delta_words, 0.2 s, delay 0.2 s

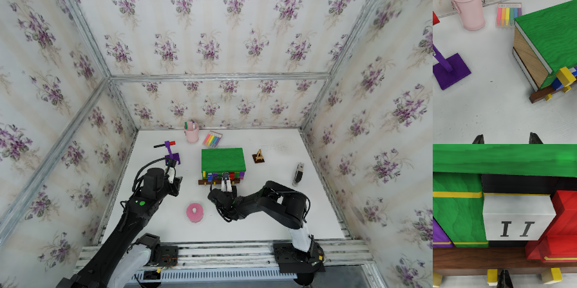R 53 860 437, 2 47 88, 100 -6 1, 0. L -175 707 392, 27 59 76, 94 0 -33, 39. Camera 884, 0 77 64, 100 0 0

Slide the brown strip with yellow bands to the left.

R left 18 down 2 near 1 tipnear 1 ccw 1 tipleft 2 L right 0 open 1
